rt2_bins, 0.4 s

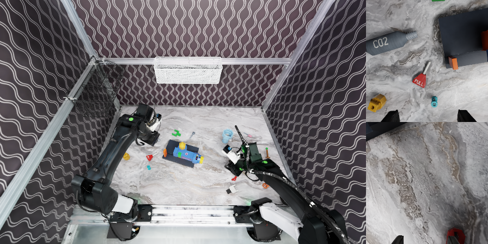R 227 -196 96, 38 38 -84, 70 -72 -1, 38. L 307 215 227, 33 -8 -94, -44 -89 -8, 54. Camera -104 45 890, 62 1 -79, 1 -100 0

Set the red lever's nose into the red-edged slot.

0 124 109 121 116 136 109 156 128 128 128 128 128 128 107
